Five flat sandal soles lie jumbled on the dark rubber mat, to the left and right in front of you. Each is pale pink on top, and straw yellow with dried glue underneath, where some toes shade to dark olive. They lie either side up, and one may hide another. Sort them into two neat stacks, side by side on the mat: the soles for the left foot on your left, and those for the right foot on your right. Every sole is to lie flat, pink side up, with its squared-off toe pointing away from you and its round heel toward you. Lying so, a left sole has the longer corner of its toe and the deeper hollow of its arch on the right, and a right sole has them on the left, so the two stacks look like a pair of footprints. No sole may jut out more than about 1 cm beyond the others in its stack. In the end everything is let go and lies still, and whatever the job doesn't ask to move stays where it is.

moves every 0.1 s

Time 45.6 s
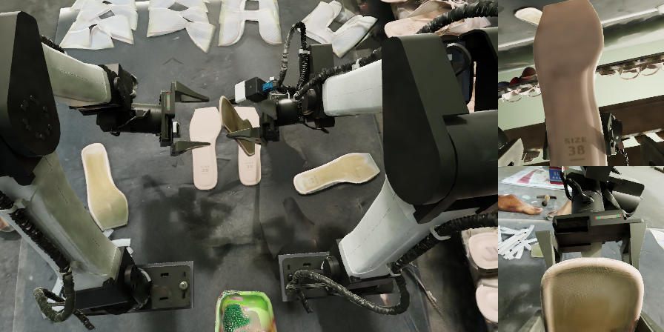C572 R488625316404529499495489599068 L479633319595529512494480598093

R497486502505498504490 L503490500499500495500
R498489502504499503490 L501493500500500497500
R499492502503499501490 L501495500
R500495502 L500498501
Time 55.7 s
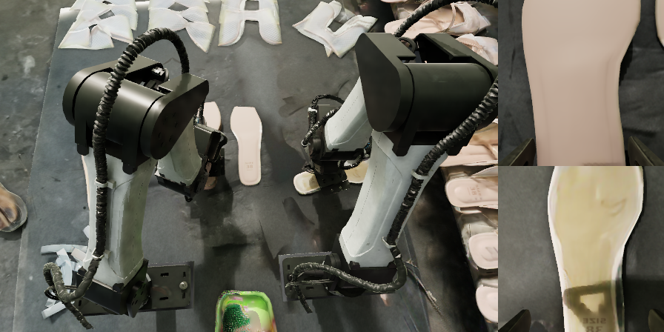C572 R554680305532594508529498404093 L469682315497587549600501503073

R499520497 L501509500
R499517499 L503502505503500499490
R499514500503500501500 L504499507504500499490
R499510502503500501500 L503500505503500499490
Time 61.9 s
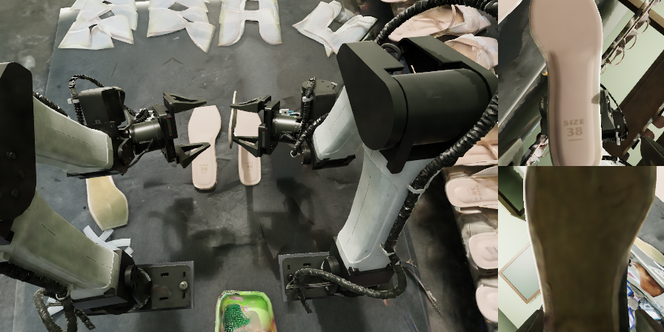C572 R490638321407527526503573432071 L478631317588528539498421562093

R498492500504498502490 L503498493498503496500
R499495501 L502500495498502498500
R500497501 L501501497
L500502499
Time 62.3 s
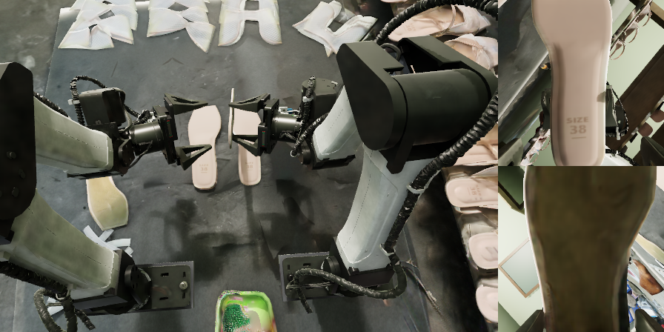C572 R489637321406525525503575434071 L479630315589525537497422562093

L499502499
hold
hold
hold
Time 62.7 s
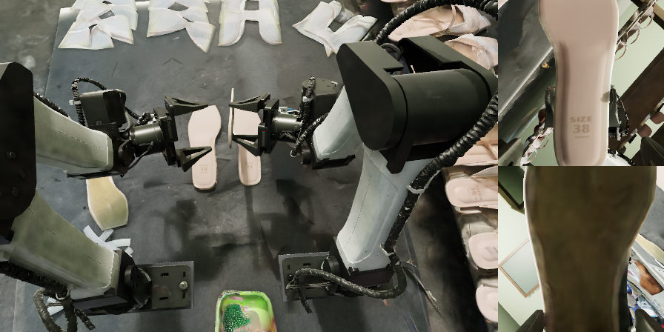C572 R489637321406525525503575434071 L479631314590526536496424564093

L499499502
L499499502
L499499503
L499499503
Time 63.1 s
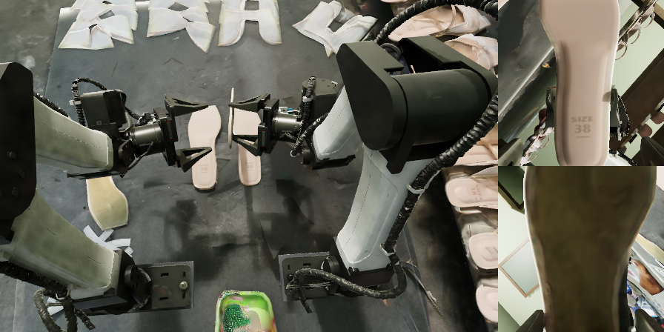C572 R489637321406525525503575434071 L479631314590526536497423564093

L508498502501501503500
L516497501501504504500
L522497501500503504500
L521497504501500504500
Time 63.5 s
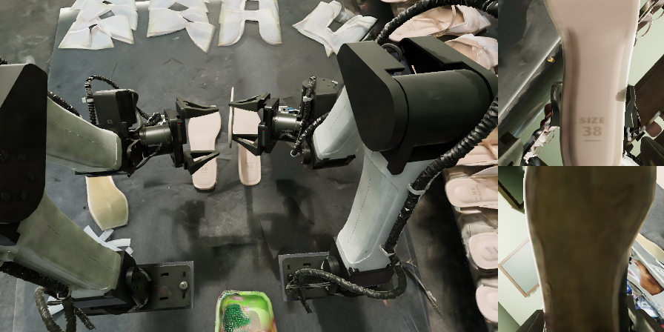C572 R489637321406525525502575434071 L485632312591528530502424565093

L516496508502497504500
L513495510503496503500
L509495509503495502500
L507495508503495502500
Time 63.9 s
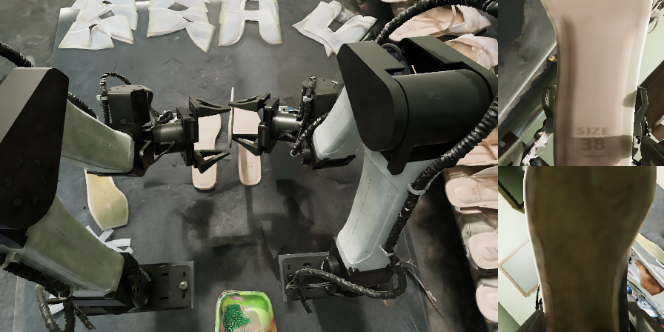C572 R489637321406525525502575434071 L490631313591529529504424565093

L505496507502495502500
L503497507502495502500
L501497507503495501500
L500497506503495501500
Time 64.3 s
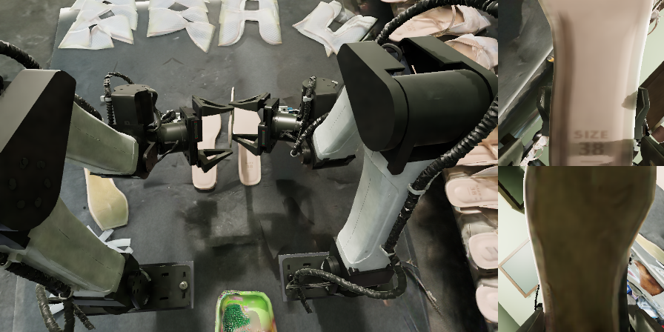C572 R489637321406525525502575434071 L491631313591529530503424565093

L499497506502496501500
L499498505502496501500
L499499505502496501500
L499499504502497501500
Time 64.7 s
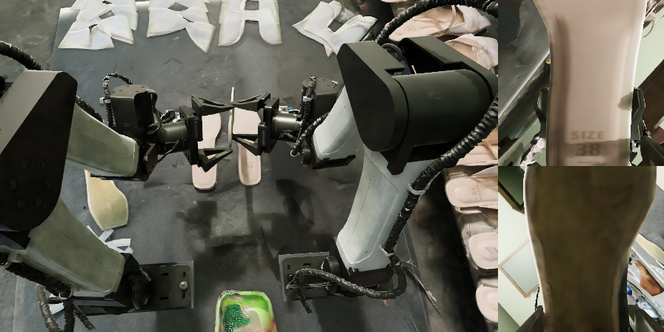C572 R489637321406525525502575434071 L491631314590529532502424565093

L500499503
L500499503
hold
hold
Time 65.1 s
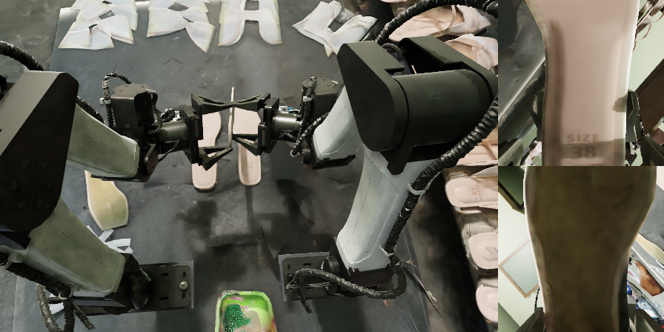C572 R489637321406525525502575434071 L491631315590529533502423564093

hold
hold
L500500499500500500460
L500500499500500500460
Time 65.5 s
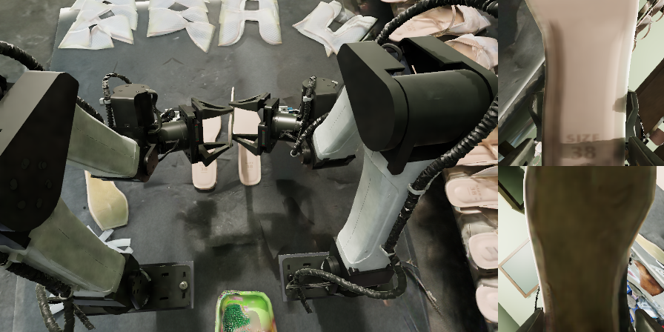C572 R489637321406525525502575434071 L491631315589529534502423564070

L500500499500500500477
L500500499499501500486
L500500499499500500486
L500500499499500500486
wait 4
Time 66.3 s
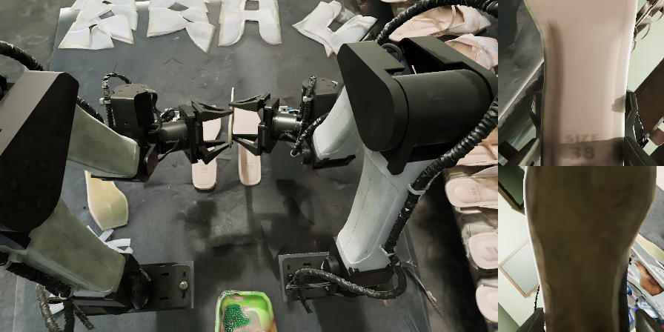C572 R489637321406525525503575434071 L491631315589529534501423563065

R500501500500500500524
R500501500500500500524
R500500500500500500517
hold
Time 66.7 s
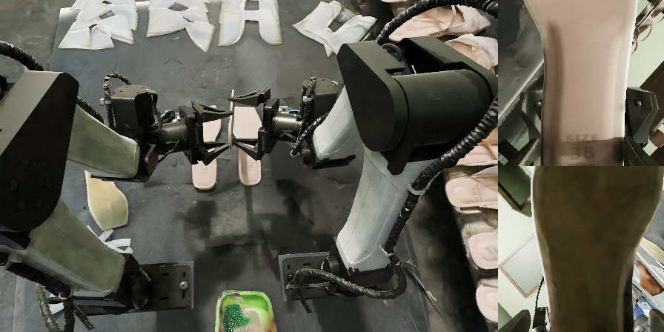C572 R489637321406525525502575434093 L491631314589530533502424565065

L500498501
L500498501
R503501500 L500498501
R506501500500502500500 L500498501
R514501500500504500500 L497499501502500501490
R522501500500506500500 L494500501502499502490
R531501500498509499500 L494506500504500509490
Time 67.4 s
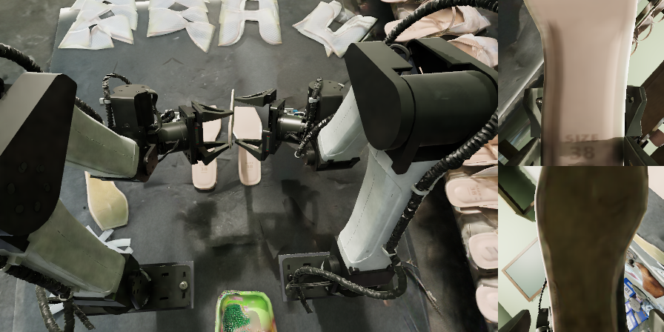C572 R493637322408526529499574433093 L491631314589531533502424565065

R533501500497510498500 L495512500506502516490
R531505498492510496500 L500521500510506527490
R530510497487510494500 L506527502512510534490
R529517495481511492500 L511531502514513540490
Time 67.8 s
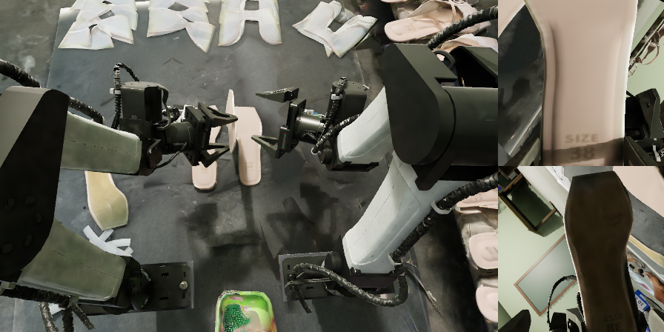C572 R503636324413530539493570429093 L492635313582548531524422557065

R529521495477512491500 L510535502515513543490
R530524495473513490500 L506539502515513545490
R532524497472514489500 L503540505515512546490
R535523499470514488500 L502542509516512546490
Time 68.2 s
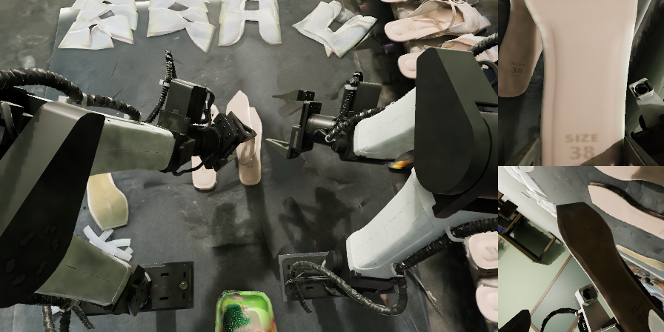C572 R513640324422546542487554417093 L499645311562573528562432539065

R536524497468515487500 L500547510516511547490
R538526494465515487500 L498554509515511547490
R539526490463515486500 L496557508515510548490
R541526489461516486500 L496555511516510547490
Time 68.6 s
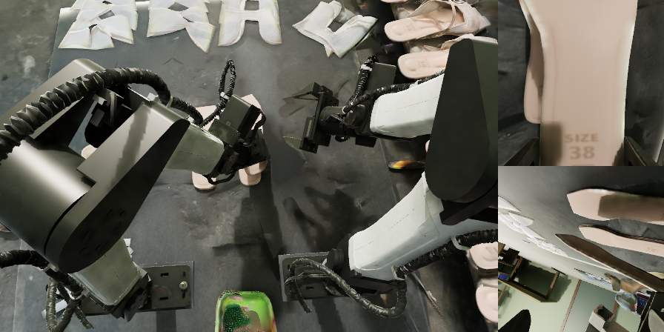C572 R524644328436566539478533408093 L504659310533589531590460519065

R541527487459516487500 L496552513517510546490
R537529483460515489500 L492548513515507539490
R533532477460514491500 L487546511513505532490
R523529473465511493500 L483537509509502523490
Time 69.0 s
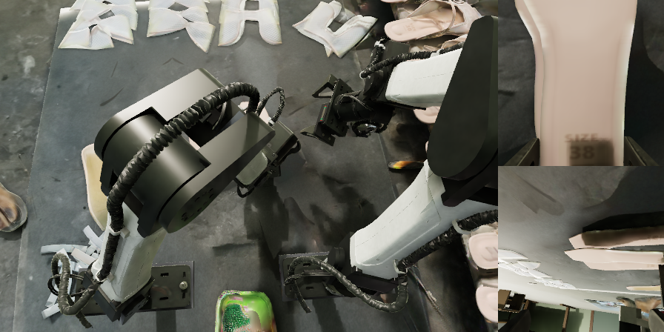C572 R536648331450582528467512406093 L505674309507592538599490505065

R517524474471509495500 L485528510508500515490
R510518476478506498500 L490515513507499509490
R505515478483504499500 L496507514507500505490
R503513481487503500500 L498505512506500504490
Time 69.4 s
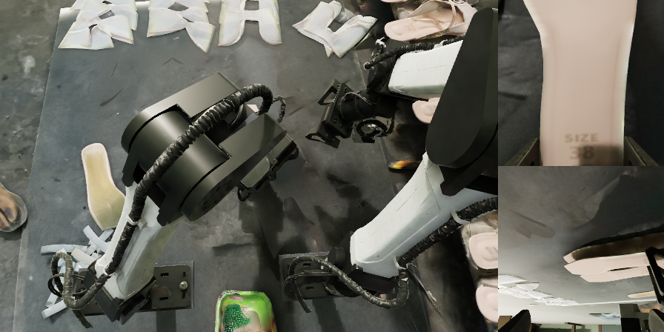C572 R539650328454586520463502407093 L503678310501591541600497506065

R502512484489502501500 L498506510505500504490
R501512485489501501500 L497507509504500504490
R501512485489501501500 L496507508504500504490
R501510487491501501500 L496506506503500504490
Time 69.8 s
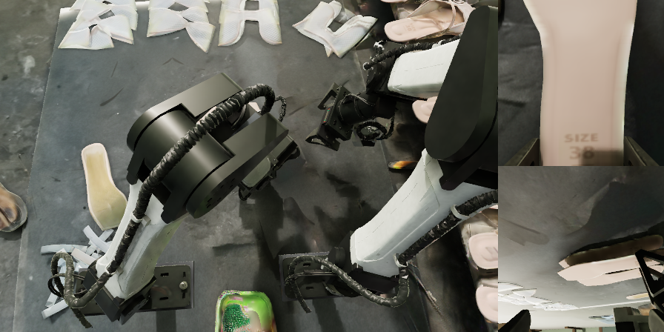C572 R539652326454587515462497407093 L503679311499590543600498505065

R500506490494501501500 L497504504502500503490
R500502495497501501500 L499501503
R500501498
hold
